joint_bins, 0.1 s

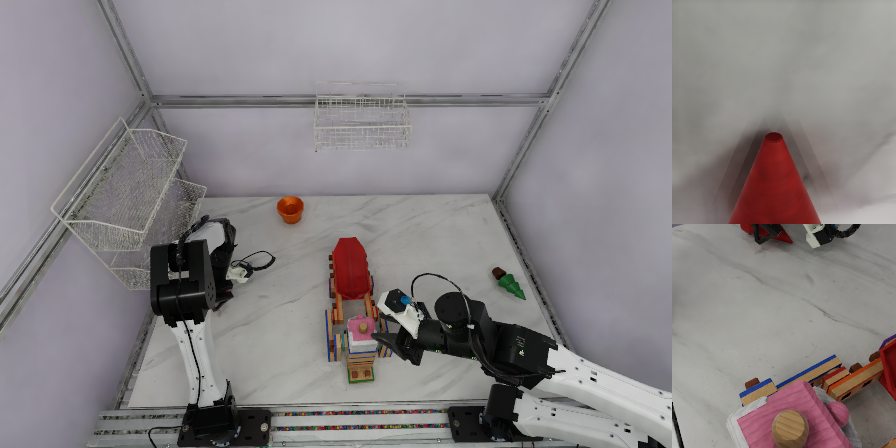R joints 59 48 42 -24 -4 -1, 142 -37 235, 38 78 -50, 90 -44 -1, 44. L joints 8 122 85 -67 -24 58, 326 417 25, -27 38 -89, -81 -59 0, 83. Camera -127 62 878, 65 -1 -76, -2 -100 0

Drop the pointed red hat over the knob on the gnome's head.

128 128 128 128 128 128 120 128 128 128 128 128 128 226
